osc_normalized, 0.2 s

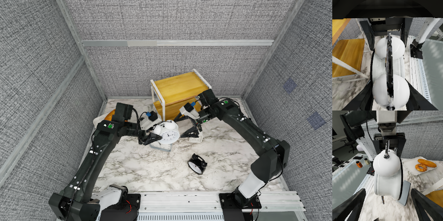R 251 9 313, -29 90 -33, 96 26 -11, 92. L 227 106 307, 17 -85 -49, -97 -23 6, 55. Camera -120 72 880, 64 0 -77, -1 -100 0

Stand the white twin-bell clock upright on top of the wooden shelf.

[-0.030, 0.096, -0.028, -0.001, -0.007, -0.001, -1.00, 0.000, 0.000, 0.000, 0.000, 0.000, 0.000, 0.69]
